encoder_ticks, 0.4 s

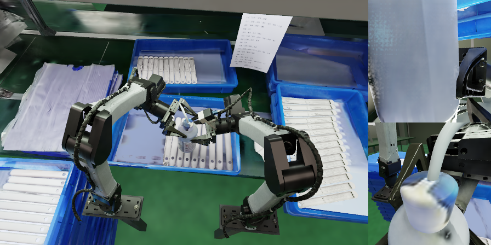R joints 16 94 52 -22 -80 -66, 249 -8 209, -20 97 -15, 98 20 4, 69. L joints -18 101 76 -63 74 -84, 254 -5 246, -30 -92 -27, 93 -34 12, 88. Camera -130 -13 874, 53 3 -85, 9 -100 2
2226,3117,2638,1800,1135,1297,69,1839,3198,2910,1327,2894,1090,88

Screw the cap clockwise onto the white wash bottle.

2242,3032,2443,2330,1275,1706,29,1846,3191,2920,1319,2888,1076,88
